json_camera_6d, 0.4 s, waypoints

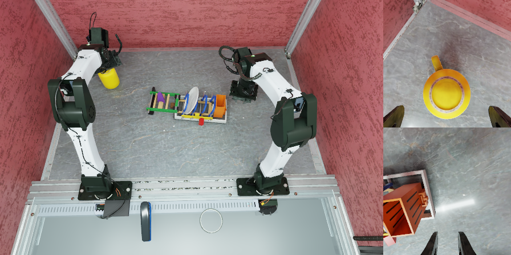R 199 -111 941, 2 37 93, 97 21 -10, 26. L -392 -274 1017, -31 -7 95, 85 -46 25, 98. Camera 917, 0 -46 -89
{"right": {"position": [0.199, -0.111, 0.941], "rotation": [0.237, -0.905, 0.354, 0.971, 0.213, -0.104], "gripper": 0.026}, "left": {"position": [-0.392, -0.274, 1.017], "rotation": [-0.424, -0.883, -0.201, 0.851, -0.464, 0.245], "gripper": 0.098}}

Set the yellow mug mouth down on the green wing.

{"right": {"position": [0.199, -0.111, 0.941], "rotation": [0.236, -0.905, 0.354, 0.972, 0.213, -0.103], "gripper": 0.026}, "left": {"position": [-0.399, -0.259, 1.072], "rotation": [-0.420, -0.888, -0.190, 0.854, -0.457, 0.248], "gripper": 0.099}}
